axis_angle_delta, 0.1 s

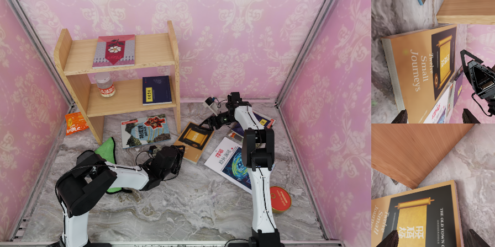R 544 -144 53, 14 82 -55, 77 -44 -46, 66. L 379 -38 58, 76 -43 -48, 43 -22 88, 57. Camera -121 -53 877, 63 0 -78, 0 -100 0

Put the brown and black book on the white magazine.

right position: 0.2 0.0 -1.9; rotation: -0.42 -0.91 0.00 1.5; gripper: 6.6
left position: -0.1 -0.5 -2.3; rotation: -0.65 -0.12 -0.75 1.4; gripper: 5.8
